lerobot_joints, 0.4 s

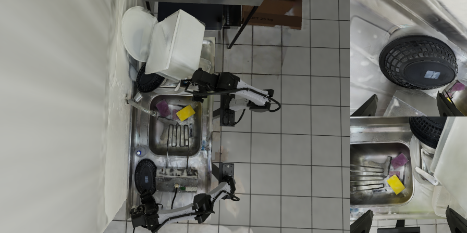R joints -14 76 100 -85 -5 -10, 267 -280 442, 49 -2 -87, -3 -100 1, 92. L joints 17 135 127 -74 20 -13, 486 318 229, 23 -27 -93, 43 -83 35, 75. Camera 345 -62 1480, 0 -8 -100, -100 -4 0
{"right_j1.pos": -13.6, "right_j2.pos": 76.2, "right_j3.pos": 99.9, "right_j4.pos": -85.3, "right_j5.pos": -4.8, "right_j6.pos": -10.3, "right_grip.pos": 100, "left_j1.pos": 17.1, "left_j2.pos": 134.6, "left_j3.pos": 126.7, "left_j4.pos": -73.8, "left_j5.pos": 20.0, "left_j6.pos": -12.8, "left_grip.pos": 82}

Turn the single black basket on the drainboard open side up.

{"right_j1.pos": -13.6, "right_j2.pos": 76.2, "right_j3.pos": 99.9, "right_j4.pos": -85.3, "right_j5.pos": -4.8, "right_j6.pos": -10.3, "right_grip.pos": 100, "left_j1.pos": 16.7, "left_j2.pos": 136.9, "left_j3.pos": 126.3, "left_j4.pos": -72.0, "left_j5.pos": 21.3, "left_j6.pos": -14.5, "left_grip.pos": 80}
